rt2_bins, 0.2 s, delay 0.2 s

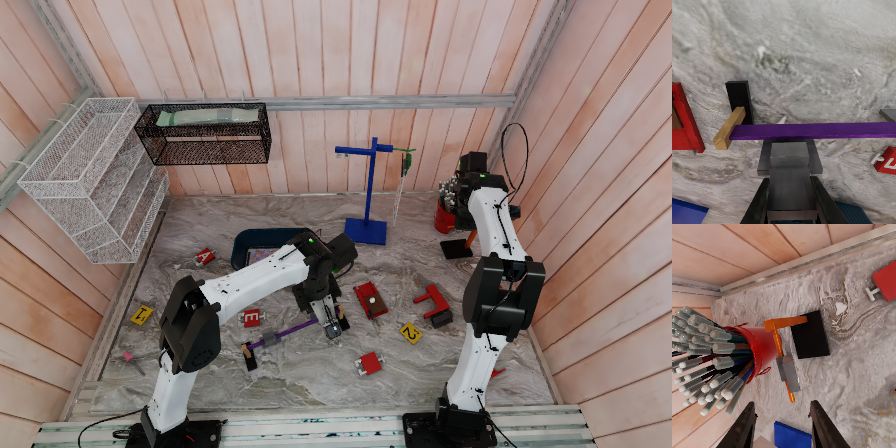R 468 -429 196, 37 -33 -87, -89 15 -44, 38. L 265 -16 112, 4 0 -100, -38 93 -1, 28. Camera -114 -51 893, 64 -2 -77, -3 -100 0

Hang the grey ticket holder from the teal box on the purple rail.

0 128 128 128 128 128 128 147 128 128 128 128 128 128 192
